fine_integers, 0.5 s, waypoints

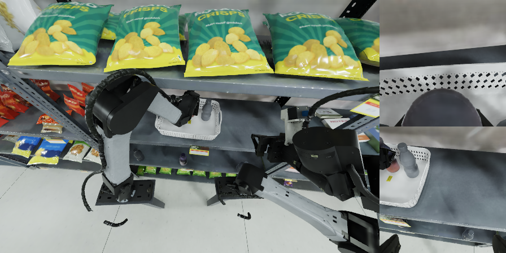R 108 -271 233, 84 1 -55, 2 -100 0, 93. L 428 -41 77, 87 -18 -46, -21 -98 -2, 56. Camera -85 -2 561, 59 -4 -81, -4 -100 2
10810,-27073,23308,-27570,-244,-14951,9320,42822,-4054,7706,25902,-2974,15762,5595

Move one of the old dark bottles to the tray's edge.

10812,-27076,23313,-27568,-241,-14955,9320,42748,-3952,8583,25792,-2858,15876,1499
